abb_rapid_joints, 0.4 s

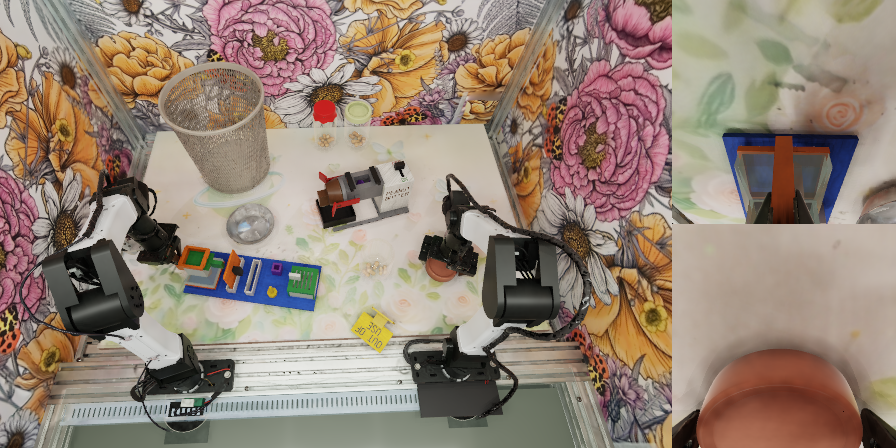R joints -3 93 49 -47 0 19, 247 -320 17, 0 0 -100, -38 -92 0, 95. L joints 16 96 68 -67 8 -63, 264 357 81, -4 -16 -99, 98 -19 -1, 12. Camera -155 -19 937, 51 -2 -86, -4 -100 0
T_ROB_R: MoveAbsJ [-3.0,92.6,48.7,-46.9,0.0,18.6], vmax, fine, tool0;
T_ROB_R: g_MoveTo 95.1;
T_ROB_L: MoveAbsJ [16.1,95.9,67.7,-67.3,8.1,-62.6], vmax, fine, tool0;
T_ROB_L: g_MoveTo 12.4;

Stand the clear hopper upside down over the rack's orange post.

T_ROB_R: MoveAbsJ [-3.0,93.1,49.3,-47.0,0.0,18.7], vmax, fine, tool0;
T_ROB_R: g_MoveTo 95.0;
T_ROB_L: MoveAbsJ [16.1,96.7,66.9,-65.1,8.2,-63.1], vmax, fine, tool0;
T_ROB_L: g_MoveTo 0.0;
